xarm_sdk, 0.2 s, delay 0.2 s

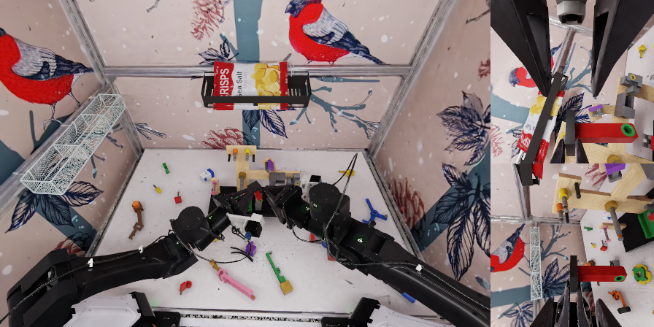R 256 -49 298, 70 66 -27, -13 -26 -96, 35. L 272 6 279, 72 -68 10, -13 -28 -95, 8. Camera -120 -6 802, 70 4 -72, 3 -100 -2
right.set_servo_cartesian([256.4, -49.1, 297.8, -105.8, -5.7, -45.3])
right.set_gripper_position(326)
left.set_servo_cartesian([272.5, 6.4, 279.4, -83.9, -16.6, -135.2])
left.set_gripper_position(73)

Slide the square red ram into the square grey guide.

right.set_servo_cartesian([271.6, -33.5, 293.9, -105.2, -5.7, -45.2])
right.set_gripper_position(318)
left.set_gripper_position(0)
